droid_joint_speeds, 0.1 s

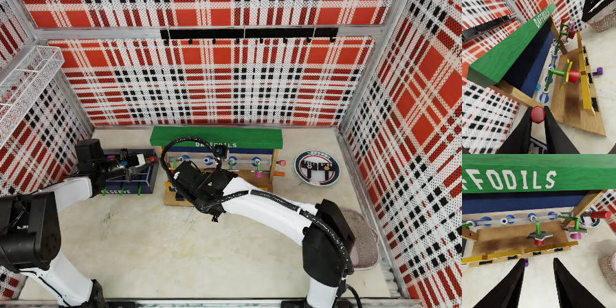R joints 57 101 87 -56 48 56, 318 -52 216, 74 -23 -64, -21 -97 10, 44. L joints 5 98 53 15 64 65, 416 189 195, 46 -86 -21, -76 -26 -60, 19. Camera -130 -72 877, 64 1 -77, 0 -100 -1

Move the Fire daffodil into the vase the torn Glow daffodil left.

[0.10, 0.23, 0.15, 0.19, 0.00, -0.07, 0.53, 0.00, 0.00, 0.00, 0.00, 0.00, 0.00, 1.00]
